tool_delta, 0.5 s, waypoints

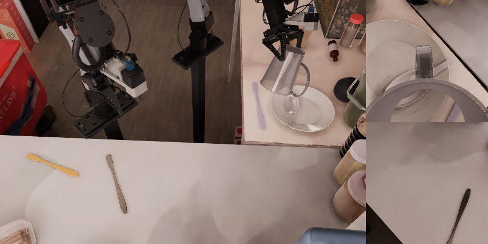R -137 474 426, 32 89 -34, -72 0 -69, 47. L 292 620 727, 26 60 -76, -72 -41 -57, 82. Camera 777, -4 79 62, 100 4 0

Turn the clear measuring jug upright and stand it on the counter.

R493472526528515494499 L532602580454486442459
